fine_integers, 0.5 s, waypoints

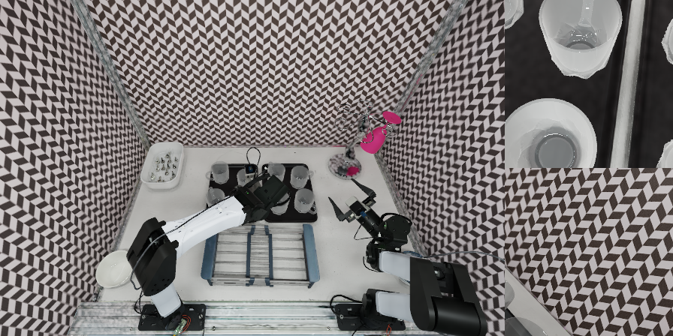R 327 -240 226, 82 56 14, 38 -71 59, 91. L 342 55 183, 71 9 -70, 17 -98 5, 91. Camera -112 52 887, 63 0 -78, 0 -100 0
32681,-24014,22568,16602,11765,23528,9140,34152,5537,18269,-28625,-2710,-12120,9140

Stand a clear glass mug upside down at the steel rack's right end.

30905,-22628,24993,12942,14930,23301,9140,31998,-743,18315,-29274,-3114,-8690,9140
